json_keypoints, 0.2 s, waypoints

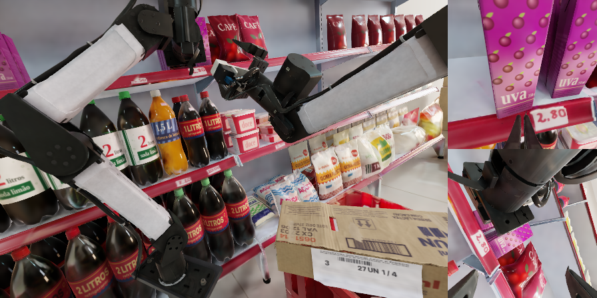R 251 180 891, 19 69 69, -5 -70 71, 91. L 263 324 930, 75 66 -4, 66 -75 -2, 2. Camera -210 -28 813, 83 48 -28, 45 -88 -19
{"right": {"points": [228.5, 96.8, 807.5, 254.0, 219.1, 851.1, 248.9, 141.1, 930.5]}, "left": {"points": [173.2, 244.9, 935.1, 270.6, 315.7, 929.8, 256.1, 332.2, 930.3]}}

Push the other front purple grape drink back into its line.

{"right": {"points": [228.4, 96.8, 807.7, 254.0, 219.3, 850.8, 249.0, 141.3, 930.6]}, "left": {"points": [177.5, 253.5, 935.4, 275.4, 323.5, 929.8, 260.6, 340.6, 930.4]}}
